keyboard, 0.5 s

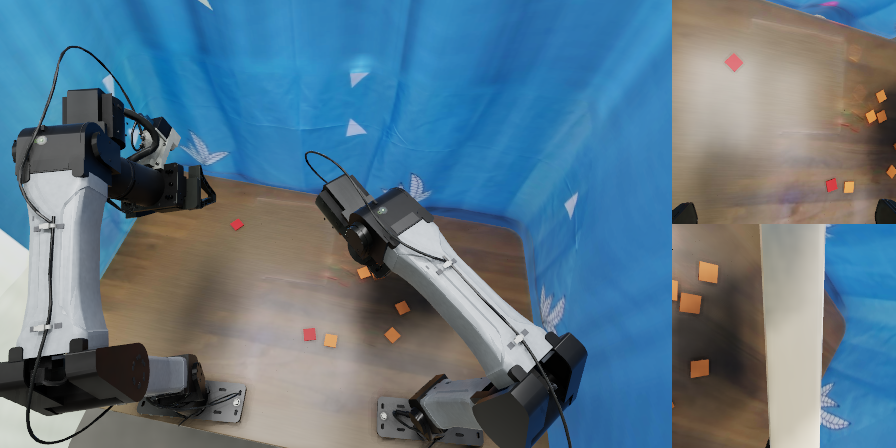R 131 594 347, 41 78 46, 68 -61 42, 7. L -240 533 392, 31 86 40, 95 -31 -6, 91. Camera 836, 2 84 55, 100 -2 0

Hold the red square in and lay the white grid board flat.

R> x7
